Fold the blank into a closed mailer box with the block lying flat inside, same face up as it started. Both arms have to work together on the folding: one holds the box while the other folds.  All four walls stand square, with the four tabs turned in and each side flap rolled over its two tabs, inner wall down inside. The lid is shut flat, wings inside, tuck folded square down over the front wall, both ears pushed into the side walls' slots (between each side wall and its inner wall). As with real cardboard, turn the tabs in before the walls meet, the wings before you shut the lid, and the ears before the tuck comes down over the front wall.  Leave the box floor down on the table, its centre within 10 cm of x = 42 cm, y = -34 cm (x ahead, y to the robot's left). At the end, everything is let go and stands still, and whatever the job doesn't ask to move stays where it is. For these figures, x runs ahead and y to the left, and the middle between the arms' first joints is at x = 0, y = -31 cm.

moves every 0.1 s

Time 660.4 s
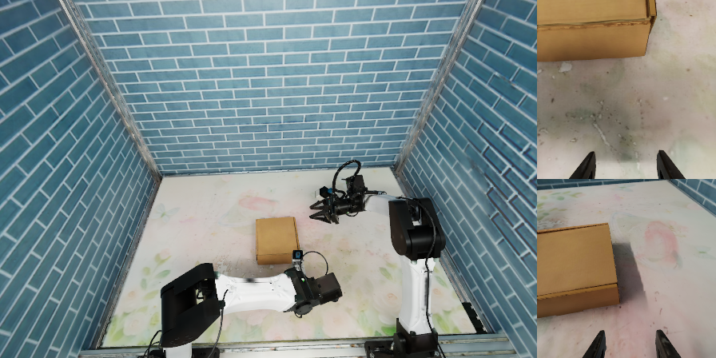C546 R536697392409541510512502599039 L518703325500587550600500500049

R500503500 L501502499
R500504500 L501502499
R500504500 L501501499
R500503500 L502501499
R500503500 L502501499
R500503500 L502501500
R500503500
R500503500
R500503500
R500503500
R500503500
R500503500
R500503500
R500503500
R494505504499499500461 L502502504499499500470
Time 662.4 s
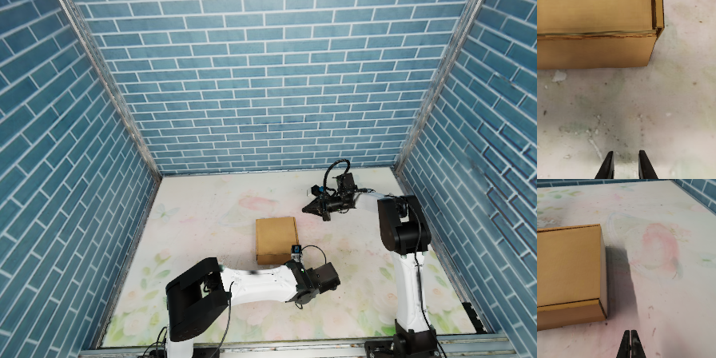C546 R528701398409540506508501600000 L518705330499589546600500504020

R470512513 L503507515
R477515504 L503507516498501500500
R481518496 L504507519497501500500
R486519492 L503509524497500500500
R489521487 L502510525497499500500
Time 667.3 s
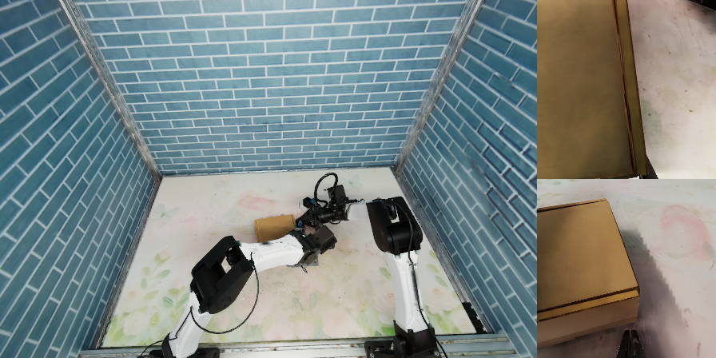C546 R524712392409542505508504600000 L524710354500591542600498505020

R504492504 L499502492
R503492504 L500502492
R503492504 L500502492
R502492504 L500501492
R501493504 L499501495
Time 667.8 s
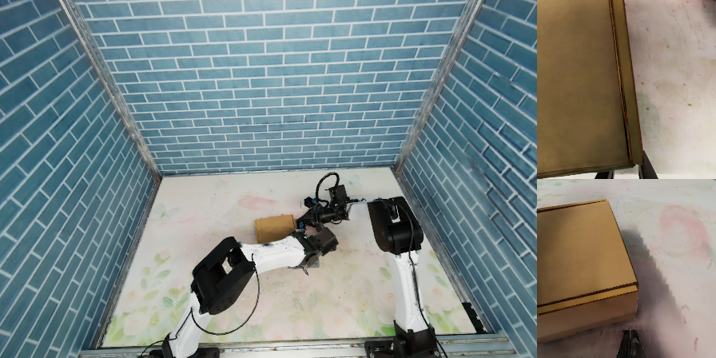C546 R524712392409541505508504600000 L525711353499591542600499505020

R500494503 L498500498
R499495503 L498500499
R499497502
hold
hold
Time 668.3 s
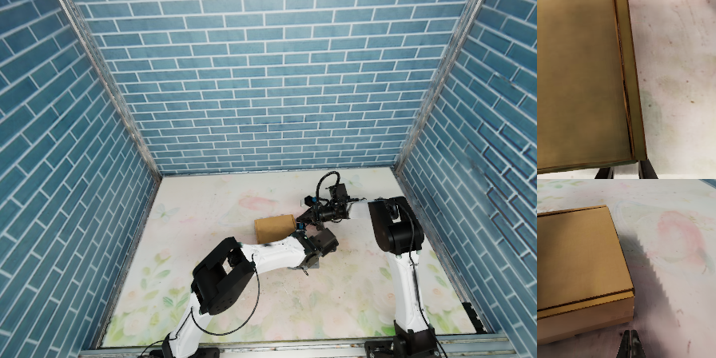C546 R524710392409540506507502600000 L524711352498591542600499505020

hold
R500500502 L500499498
R501500504 L499499495
R504497505 L498496486
R508496505 L496493476502500500500
R517492500 L494488465503500500530
R524488496 L494479461506500498530
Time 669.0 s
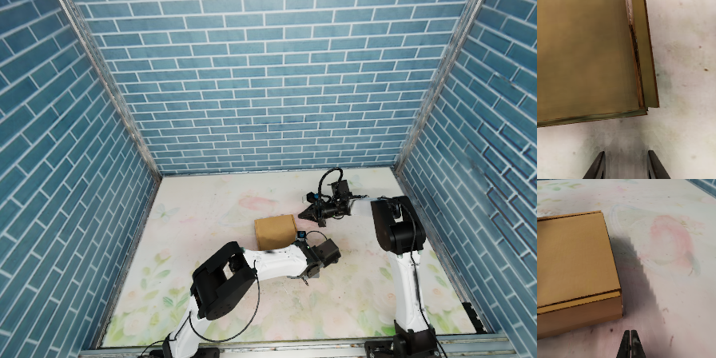C546 R526708395409540507508501600000 L523713345496591541600503504033

R522488493 L497475471506499496516
R520487493499500500540 L497476476506498496500
R516489492498499500540 L497481480505498497500
R515492492498498500525 L494485480505498499500
R514494493 L494486480504498499500
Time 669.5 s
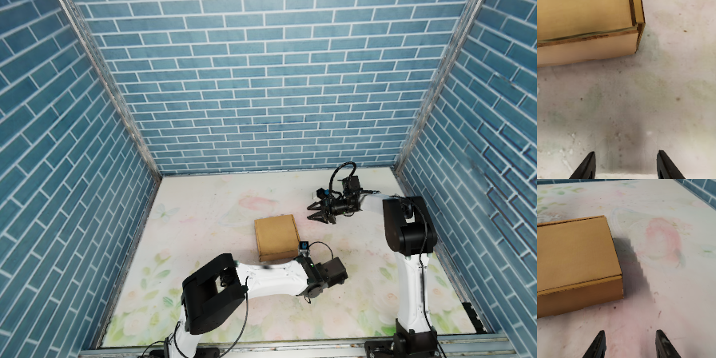C546 R535701394409540508509501600039 L524708333498589546600501503049

R512495493 L495485485504498499500
R507497493 L494486491503498499500
R505497495 L495488493
R504497498 L496489493
R505496500 L498488491
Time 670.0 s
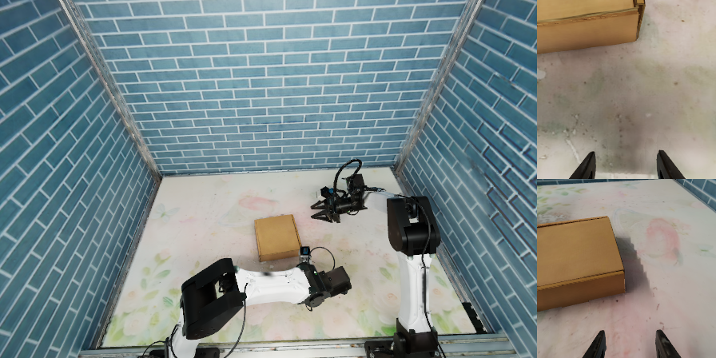C546 R538699394409541507508501600039 L524706329497588548600501504049

R506497501 L499488491
R506499501 L500487491
R505502499497500500500 L500487494
R503505497496500500500 L501487497
R501508496496500500500 L501487499501499497500
